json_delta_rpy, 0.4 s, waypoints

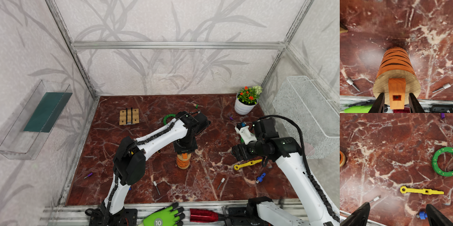R 231 -262 182, 41 14 -90, 34 -94 1, 77. L 249 -11 127, -1 -2 -100, 13 -99 2, 33. Camera -124 66 885, 63 -1 -78, -1 -100 1

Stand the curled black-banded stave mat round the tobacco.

{"right": {"position": {"x": -0.1, "y": -0.2, "z": 0.2}}, "left": {"position": {"x": 7.8, "y": 12.0, "z": 46.2}, "rotation": {"roll": -2.6, "pitch": 2.7, "yaw": 7.8}, "grip": 0.36}}
